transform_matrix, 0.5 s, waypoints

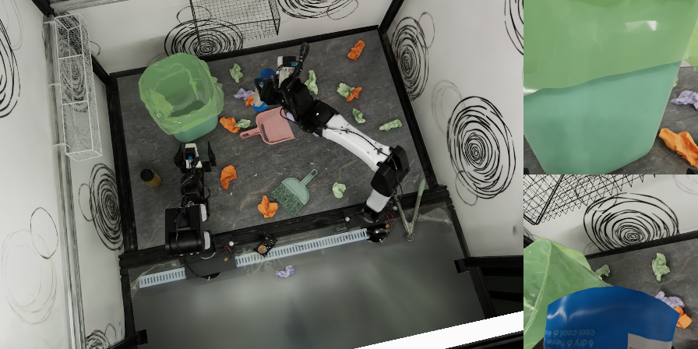R 446 -1 306, 81 41 -42, 14 -83 -55, 56. L 347 268 129, 98 -13 -14, -13 -99 0, 92. Camera -103 135 1350, 24 -6 -97, -21 -98 1
right matrix: 0.568 0.138 0.811 0.446 -0.385 -0.826 0.410 -0.001 0.727 -0.546 -0.417 0.306; gripper: 0.056
left matrix: 0.139 -0.132 0.982 0.347 -0.018 -0.991 -0.131 0.268 0.990 0.001 -0.140 0.129; gripper: 0.092

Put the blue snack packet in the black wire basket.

right matrix: -0.043 0.429 0.902 0.480 -0.351 -0.852 0.388 -0.036 0.935 -0.300 0.187 0.452; gripper: 0.052
left matrix: 0.138 -0.132 0.982 0.347 -0.018 -0.991 -0.131 0.268 0.990 0.001 -0.139 0.129
